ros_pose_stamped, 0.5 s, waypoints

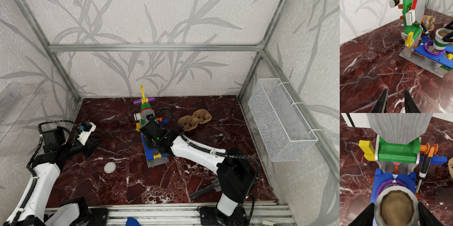R 320 0 166, 62 22 -75, 36 -93 2, 63. L 287 251 202, 66 -57 -49, -65 -76 0, 24. Camera -121 -72 892, 63 0 -78, -1 -100 0
right_pose: {position: {x: 0.3197, y: 0.0000, z: 0.1656}, orientation: {x: -0.918, y: -0.175, z: -0.350, w: 0.056}}
right_gripper: {position: 0.0627}
left_pose: {position: {x: 0.2865, y: 0.2510, z: 0.2019}, orientation: {x: 0.810, y: -0.299, z: 0.473, w: 0.175}}
left_gripper: {position: 0.0242}

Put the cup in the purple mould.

right_pose: {position: {x: 0.3265, y: 0.0096, z: 0.1718}, orientation: {x: -0.908, y: -0.169, z: -0.376, w: 0.071}}
right_gripper: {position: 0.0570}
left_pose: {position: {x: 0.2865, y: 0.2510, z: 0.2019}, orientation: {x: 0.810, y: -0.300, z: 0.473, w: 0.174}}
left_gripper: {position: 0.0239}
